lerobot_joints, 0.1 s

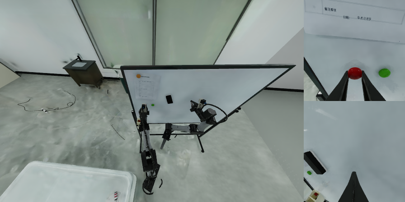R joints 19 7 98 -80 63 0, -102 -423 1409, 71 -70 9, -69 -71 -17, 0. L joints -53 100 77 24 11 0, 308 -231 1331, 44 -90 2, -90 -44 -1, 30. Camera 9 206 2046, 28 -57 -77, -90 -44 0
{"right_j1.pos": 19.2, "right_j2.pos": 7.2, "right_j3.pos": 97.9, "right_j4.pos": -79.9, "right_j5.pos": 63.4, "right_j6.pos": 0.0, "right_grip.pos": 0, "left_j1.pos": -52.7, "left_j2.pos": 99.9, "left_j3.pos": 77.4, "left_j4.pos": 23.7, "left_j5.pos": 10.8, "left_j6.pos": 0.3, "left_grip.pos": 33}

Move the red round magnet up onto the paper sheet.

{"right_j1.pos": 19.2, "right_j2.pos": 7.2, "right_j3.pos": 97.9, "right_j4.pos": -79.9, "right_j5.pos": 63.4, "right_j6.pos": 0.0, "right_grip.pos": 0, "left_j1.pos": -54.5, "left_j2.pos": 97.3, "left_j3.pos": 92.1, "left_j4.pos": 4.5, "left_j5.pos": 8.5, "left_j6.pos": 0.0, "left_grip.pos": 20}
